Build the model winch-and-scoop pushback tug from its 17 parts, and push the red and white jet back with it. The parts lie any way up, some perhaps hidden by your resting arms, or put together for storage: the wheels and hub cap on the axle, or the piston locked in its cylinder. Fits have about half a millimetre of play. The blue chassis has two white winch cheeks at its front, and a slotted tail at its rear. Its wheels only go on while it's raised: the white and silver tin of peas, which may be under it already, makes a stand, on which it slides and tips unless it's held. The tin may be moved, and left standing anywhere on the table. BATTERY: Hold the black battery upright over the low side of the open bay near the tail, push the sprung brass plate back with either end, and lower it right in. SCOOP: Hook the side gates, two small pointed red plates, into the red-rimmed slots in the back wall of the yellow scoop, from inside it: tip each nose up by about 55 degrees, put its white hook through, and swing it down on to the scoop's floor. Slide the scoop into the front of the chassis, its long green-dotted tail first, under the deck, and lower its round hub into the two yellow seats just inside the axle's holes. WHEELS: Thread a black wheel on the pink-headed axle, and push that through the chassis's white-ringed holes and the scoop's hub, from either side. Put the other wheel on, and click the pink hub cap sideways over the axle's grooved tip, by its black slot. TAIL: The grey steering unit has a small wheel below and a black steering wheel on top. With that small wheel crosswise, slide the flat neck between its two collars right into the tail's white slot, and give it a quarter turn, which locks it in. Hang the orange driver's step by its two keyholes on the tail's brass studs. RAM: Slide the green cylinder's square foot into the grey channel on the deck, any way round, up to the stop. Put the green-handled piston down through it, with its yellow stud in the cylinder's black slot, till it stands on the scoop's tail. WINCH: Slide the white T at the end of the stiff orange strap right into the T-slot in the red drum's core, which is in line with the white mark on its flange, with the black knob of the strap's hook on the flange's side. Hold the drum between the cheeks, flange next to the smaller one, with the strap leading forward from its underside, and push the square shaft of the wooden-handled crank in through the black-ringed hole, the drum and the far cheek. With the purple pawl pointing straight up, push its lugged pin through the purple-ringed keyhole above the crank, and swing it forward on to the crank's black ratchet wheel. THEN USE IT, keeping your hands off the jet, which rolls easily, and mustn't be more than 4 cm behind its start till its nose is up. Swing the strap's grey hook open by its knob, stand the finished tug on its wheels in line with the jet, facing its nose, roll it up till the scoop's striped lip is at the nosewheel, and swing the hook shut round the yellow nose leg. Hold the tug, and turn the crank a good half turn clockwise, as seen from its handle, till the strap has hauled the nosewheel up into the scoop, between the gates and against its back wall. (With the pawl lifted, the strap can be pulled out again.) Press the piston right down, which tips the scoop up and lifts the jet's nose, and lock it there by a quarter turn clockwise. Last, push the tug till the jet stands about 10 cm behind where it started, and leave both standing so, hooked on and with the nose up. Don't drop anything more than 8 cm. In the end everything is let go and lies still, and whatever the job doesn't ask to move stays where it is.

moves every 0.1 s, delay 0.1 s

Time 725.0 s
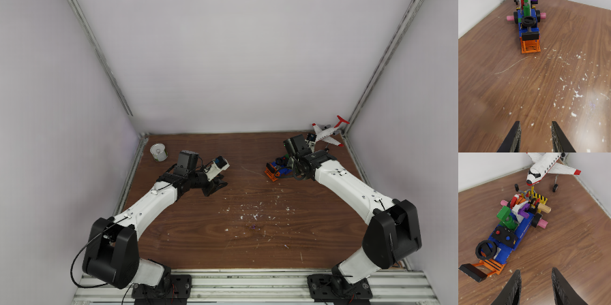C551 R566677379529573562592497460036 L487681363571561536545500410033

R493486501503488502500
R493489506504493501500
R495490507504496501500
R496490507505497501500
R497490507505498501500
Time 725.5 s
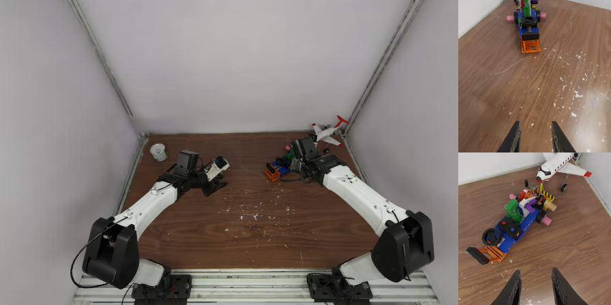C551 R565676378523574563595498469036 L487681363571561536545500410033

R498490506505498501500
R499492504504499501500
R500494502
R501496500
hold
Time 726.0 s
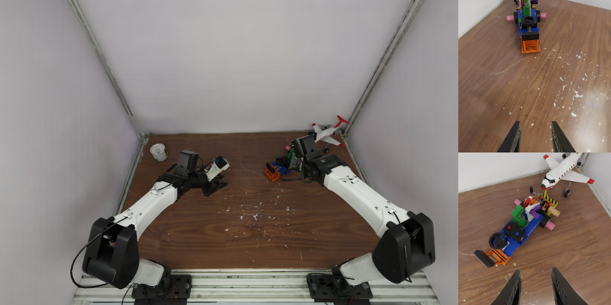C551 R564673379521571567596500470036 L487681363571561536545500410033

hold
hold
hold
R495504505496499501517
R490508510494497501517
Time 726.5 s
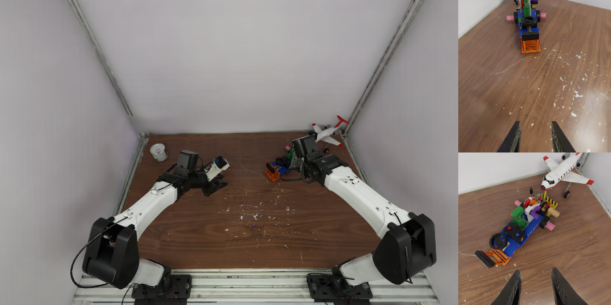C551 R564673379520572567596500470040 L487681363571561536545500410033

R482515519489495502509
R477521525485493503500
R474526527483491503500
R473528524481490503500
R472528522481489503500
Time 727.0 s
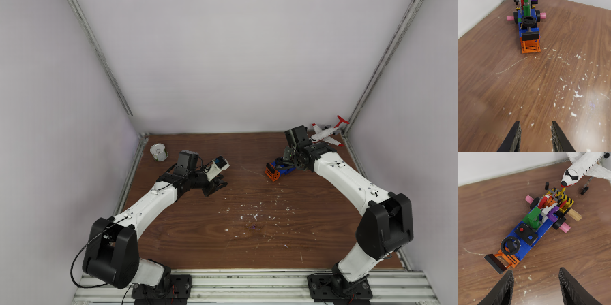C551 R557678389514579559597501476053 L487681363571561536545500410033

R472528521480489503500
R477530515481490502500
R483531509482492501500
R491532500485494500500
R495531497488495500500
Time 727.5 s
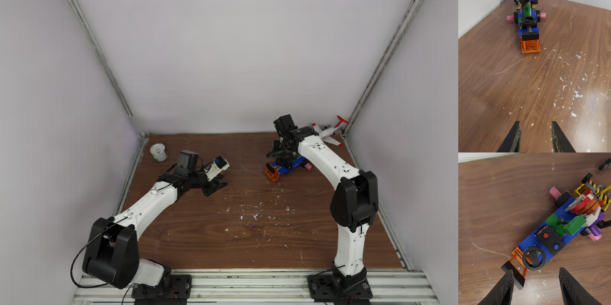C551 R548687399504589545599502488053 L487681363571561536545500410033

R498529496490497500500
R499528498492497500500
R499525498493498500500
R499525499494498499500
R499524501495499499500
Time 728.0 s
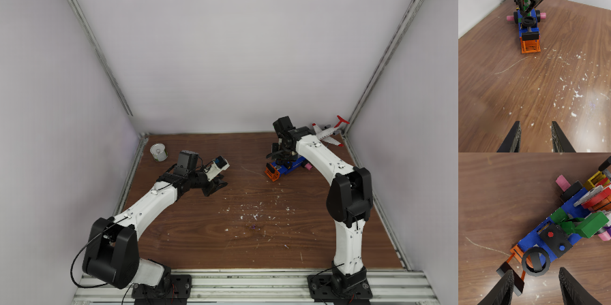C551 R548691399502592540599502490053 L487681363571561536545500410033

R499523501496499499500
R499524501495499499500
R499524501496499499500
R499523502496500499500
R499523501496500499500
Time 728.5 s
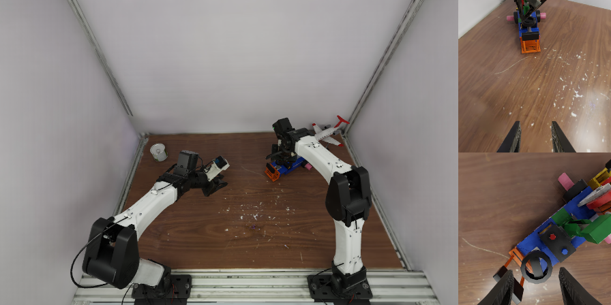C551 R547694399502592540600502491053 L487681363571561536545500410033

R499522502496500499500
R500520500496500499500
R500519499496500499500
R500517498495500499500
R500516498495500499500
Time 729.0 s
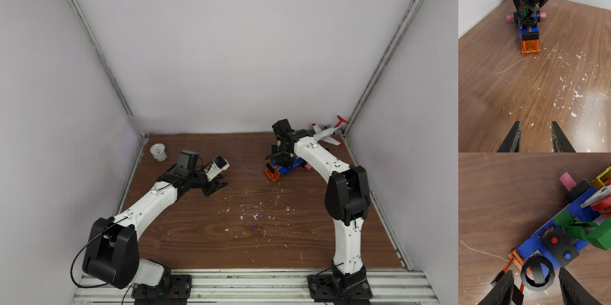C551 R547696400502592540600502491053 L487681363571561536545500410033

R500516499496500499500
R500515499496500499500
R500512499496500499500
R500507499
hold
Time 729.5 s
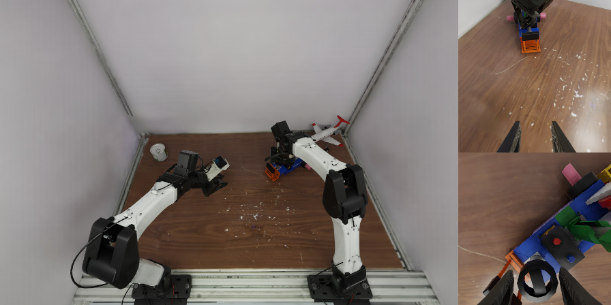C551 R547701400503593536600500491053 L487681363571561536545500410033

R500496500
R500495501
R500497500
hold
hold
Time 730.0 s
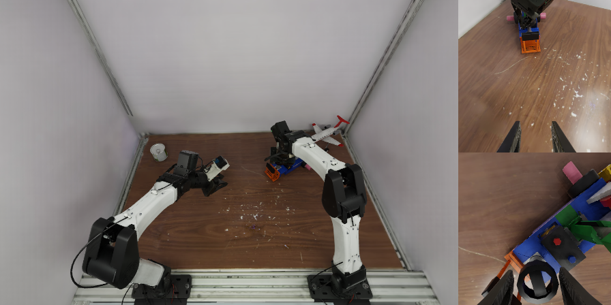C551 R547700400503593536600500491053 L487681363571561536545500410033

hold
hold
R500499500501500500495
R500499500501500500495
R500499500501500500494
R500499500501500500494
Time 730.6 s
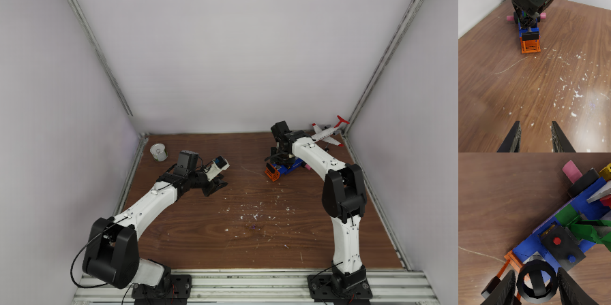C551 R547700400503593536600500491048 L487681363571561536545500410033

R500499500501500500494
R500499500501500500494
R500499500500500500494
R500499500500500500494
R500499500500500500495
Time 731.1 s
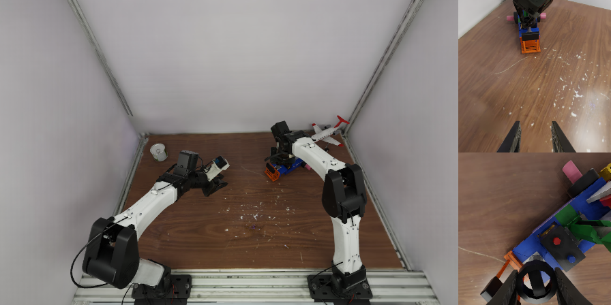C551 R547700400503593536600500491042 L487681363571561536545500410033

R500499500500500500495
R500499500500500500507
hold
hold
hold
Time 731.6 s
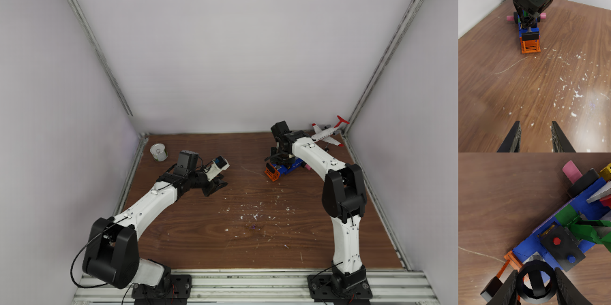C551 R547700400503593536600500491042 L487681363571561536545500410033

R500499500500497500500
R500499500500494500500
R500500500500490500500
R500500500500487500500
R499500500500484500500
R499500500500483500500
R499500500500482500500
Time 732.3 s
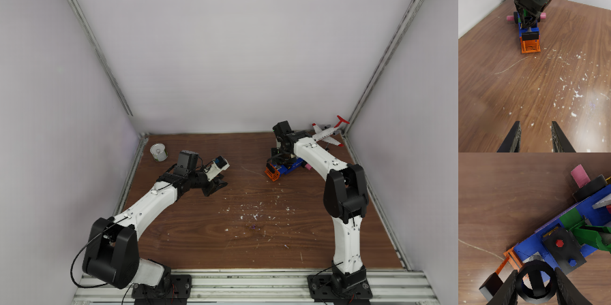C551 R547700400499593536600500503042 L487681363571561536545500410033

R499500500500482500500
R498500500501482500500
R498500500501482500500
R498500500501484500500
R498500500500486500500
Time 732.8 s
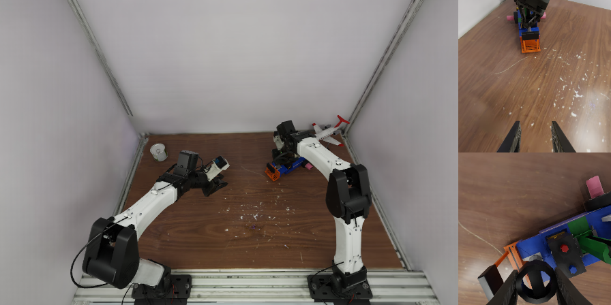C551 R547700400492593535598500522042 L487681363571561536545500410033

R498500500500490501500
R499500500500493501500
R499500500500496501500
hold
hold
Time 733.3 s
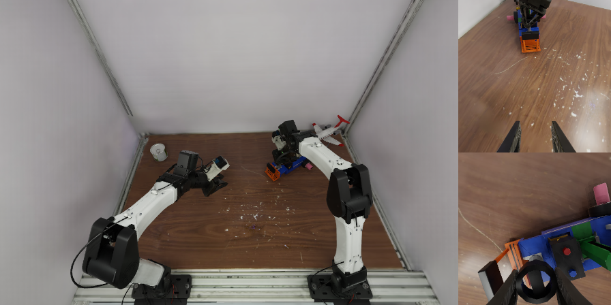C551 R547700400489593534595500531042 L487681363571561536545500410033

hold
R500500500500500500490
R501501501499501500490
R501501501499501500514
R501501501500501500514
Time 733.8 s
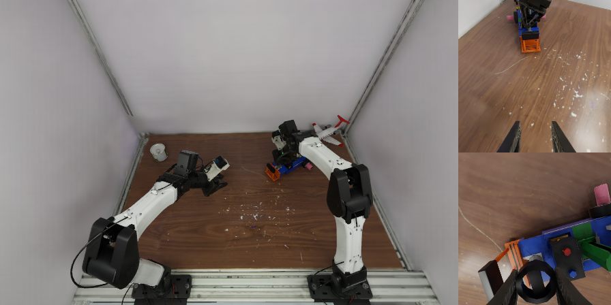C551 R547700400488593534595500532043 L487681363571561536545500410033

R501501501500501500510
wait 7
R500498499
R500495498
R501490497
R501485496
R502479494
R502472494
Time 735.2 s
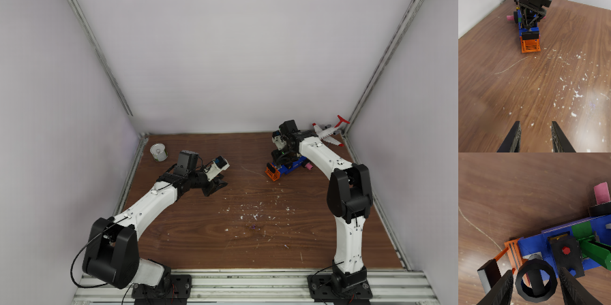C551 R548700400489594533595500532054 L487681363571561536545500410033

R503465493
R503460491
R505458488502502501500
R508459484502504500500
R514464476504509501500
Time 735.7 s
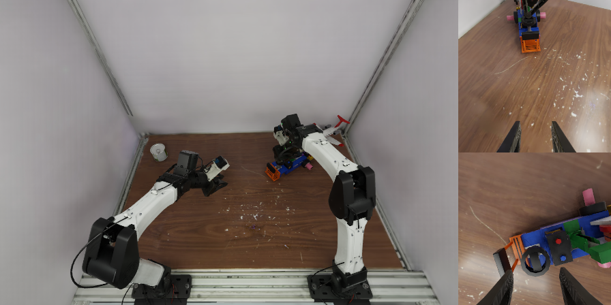C551 R548691398488593535595501531054 L487681363571561536545500410033

R519467470507513501500
R525472464509517501500
R526475469511519501500
R520480483511516501500
R517484489511514501500
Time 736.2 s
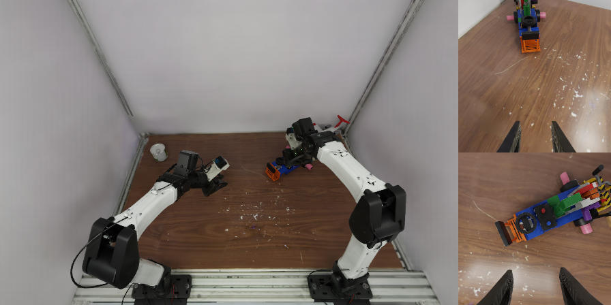C551 R556680385492590543599501517054 L487681363571561536545500410033

R515488491509513501500
R515490489508512500500
R513487491508511500500
R511488494507509500500
R509490495506508500500
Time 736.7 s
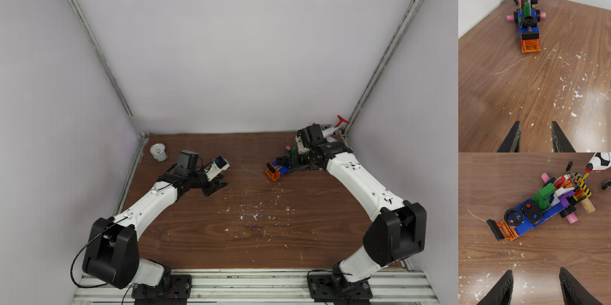C551 R561676379498586551600501503054 L487681363571561536545500410033

R508492496505507500500
R508493495505507500500
R507492495505506500500
R507492494505506499500
R506492495505505499500
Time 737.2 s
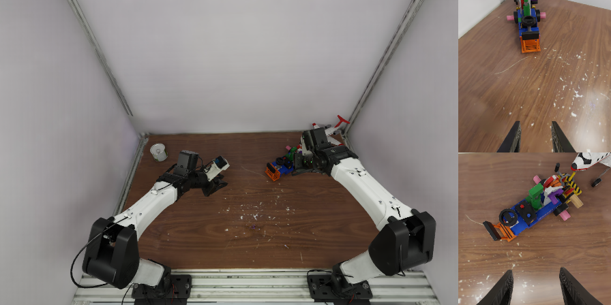C551 R563675377500584554600502497054 L487681363571561536545500410033

R505494498504504499500
R504495500503503499500
R502496501502502499500
R502497501
R502497501
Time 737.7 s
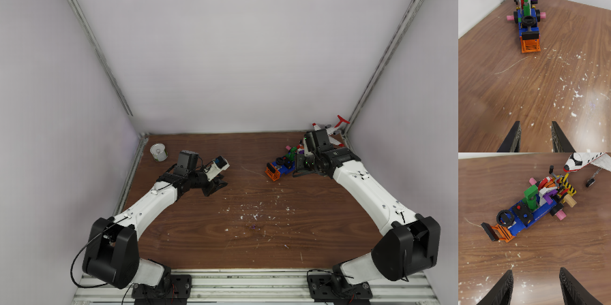C551 R564674376502583556600501494054 L487681363571561536545500410033

R501497501
R501497500
R501497500
R500498500
hold
hold
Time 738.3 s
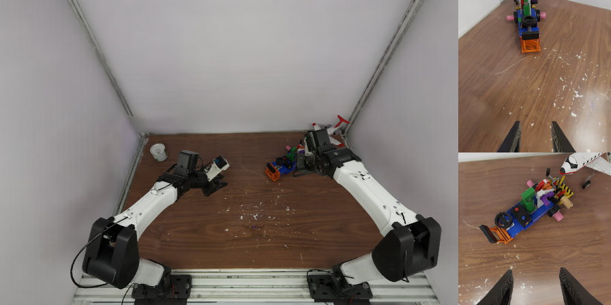C551 R565673376504582557600501493054 L487681363571561536545500410033

hold
hold
hold
hold
hold
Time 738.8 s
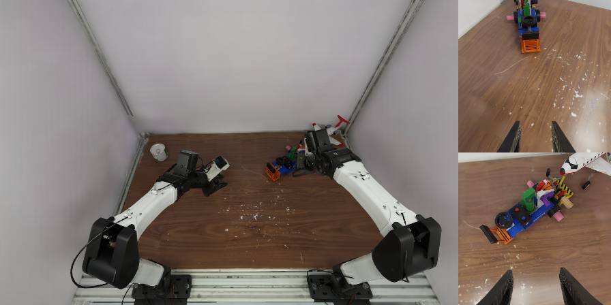C551 R565674376504582557600501493054 L487681363571561536545500410033

hold
hold
hold
hold
hold
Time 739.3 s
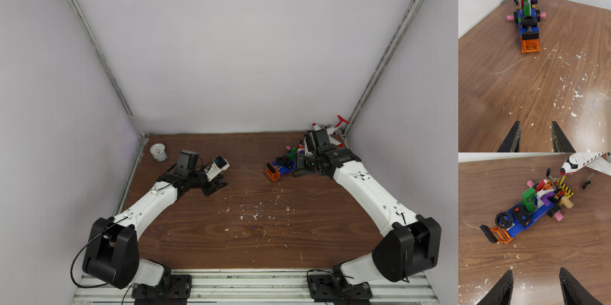C551 R565674376504582557600501493054 L487681363571561536545500410033

hold
hold
hold
hold
hold
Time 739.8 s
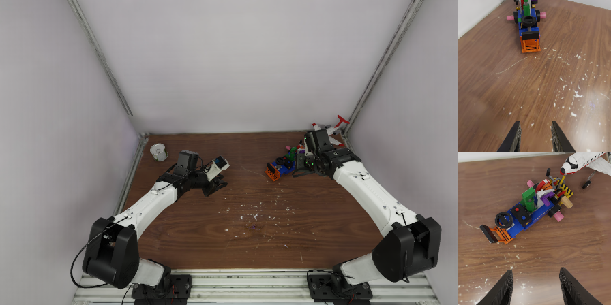C551 R565674376504582557600501493054 L487681363571561536545500410033

done
